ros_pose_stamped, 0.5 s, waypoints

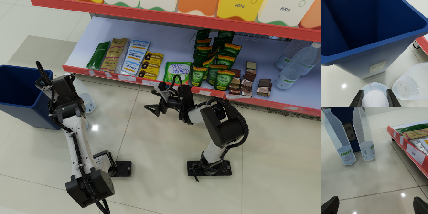R 296 39 160, 28 94 -16, 94 -31 -16, 94. L 224 417 283, 43 73 -53, 86 -51 0, 29. Camera -192 -19 961, 49 1 -87, -1 -100 -2
right_pose: {position: {x: 0.2958, y: 0.0392, z: 0.1601}, orientation: {x: -0.647, y: -0.403, z: -0.486, w: 0.427}}
right_gripper: {position: 0.0937}
left_pose: {position: {x: 0.2241, y: 0.4166, z: 0.2834}, orientation: {x: -0.758, y: -0.434, z: -0.422, w: 0.241}}
left_gripper: {position: 0.0286}

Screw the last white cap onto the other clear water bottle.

right_pose: {position: {x: 0.2958, y: 0.0392, z: 0.1597}, orientation: {x: -0.647, y: -0.403, z: -0.486, w: 0.427}}
right_gripper: {position: 0.0936}
left_pose: {position: {x: 0.2228, y: 0.4166, z: 0.2820}, orientation: {x: -0.761, y: -0.434, z: -0.416, w: 0.243}}
left_gripper: {position: 0.0652}
